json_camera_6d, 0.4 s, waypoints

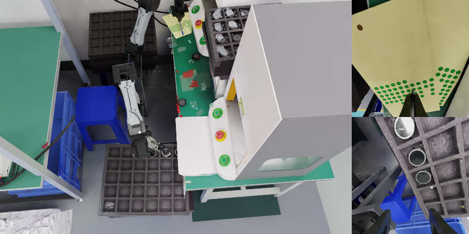R -162 126 1403, 0 28 96, -37 89 -26, 53. L 22 -604 1763, 1 47 88, 98 -17 8, 7. Camera 1353, 0 -44 -90
{"right": {"position": [-0.162, 0.126, 1.403], "rotation": [0.930, 0.353, -0.100, -0.367, 0.893, -0.260], "gripper": 0.053}, "left": {"position": [0.022, -0.604, 1.763], "rotation": [-0.184, -0.864, 0.468, 0.983, -0.169, 0.075], "gripper": 0.007}}

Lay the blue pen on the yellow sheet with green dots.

{"right": {"position": [-0.175, 0.149, 1.443], "rotation": [0.853, 0.521, -0.030, -0.507, 0.816, -0.278], "gripper": 0.053}, "left": {"position": [0.023, -0.599, 1.773], "rotation": [-0.197, -0.873, 0.447, 0.980, -0.167, 0.106], "gripper": 0.000}}
